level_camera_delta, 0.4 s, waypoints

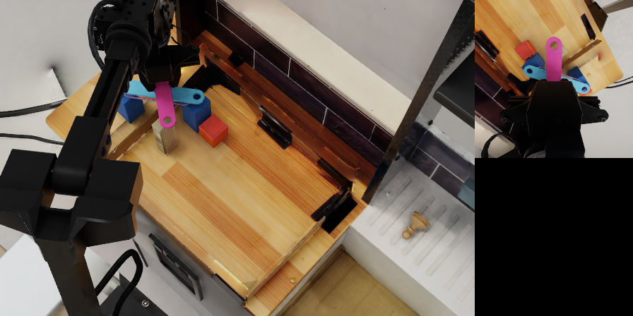R -95 739 424, -1 100 0, -98 -1 -18, 20. Camera 857, 0 92 39, 100 0 0

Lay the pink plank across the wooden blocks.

R491507506502502500489
